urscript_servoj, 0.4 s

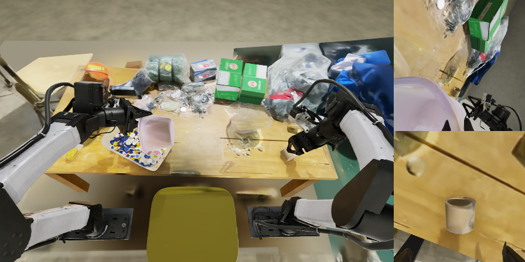R joints -22 78 58 -63 -8 -44, 236 -379 108, 19 8 -98, 39 -92 0, 80. L joints -8 73 48 -18 44 -73, 313 147 185, 44 -75 -49, 46 -28 84, 10. Camera -83 -3 714, 53 -2 -85, -2 -100 2
servoj([-0.3883, 1.3526, 1.0098, -1.0958, -0.1405, -0.7686]) # right
rq_move(32) # right
servoj([-0.1434, 1.2695, 0.8359, -0.3129, 0.7597, -1.2690]) # left
rq_move(228) # left

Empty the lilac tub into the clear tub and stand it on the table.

rq_move(35) # right
servoj([-0.5271, 1.3061, 1.0327, -0.4636, 0.2475, -1.0018]) # left
rq_move(255) # left
